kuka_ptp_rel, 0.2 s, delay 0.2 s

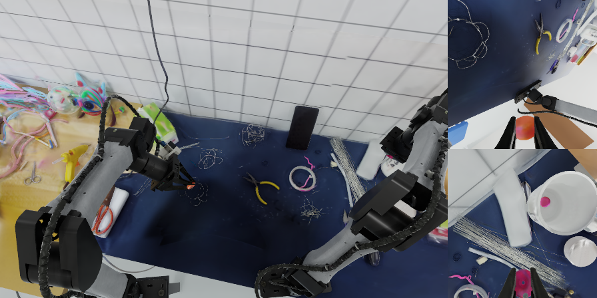R joints -45 116 106 -64 3 5, 312 -558 150, 16 -23 -96, -77 -63 3, 16. L joints -12 99 76 -71 48 -19, 264 46 156, -21 -72 -67, 24 -70 68, 20. Camera 24 -33 819, 46 -4 -89, -8 -100 0

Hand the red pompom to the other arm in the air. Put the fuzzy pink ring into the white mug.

R: PTP_REL {A1 -1.42, A2 2.57, A3 4.41, A4 -2.33, A5 -0.10, A6 -0.90}
R: GRIP(13.5)
L: PTP_REL {A1 -2.08, A2 1.16, A3 1.27, A4 0.90, A5 1.14, A6 -3.44}
L: GRIP(17.5)
